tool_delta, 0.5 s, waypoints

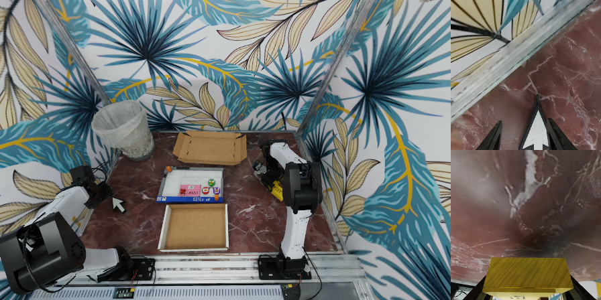R 254 754 377, 24 94 -26, 72 1 69, 68. L -553 731 304, -35 89 28, 64 1 77, 46. Camera 798, 1 78 62, 100 -1 0

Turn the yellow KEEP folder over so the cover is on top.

R502499512497502498493 L500500500500500500501
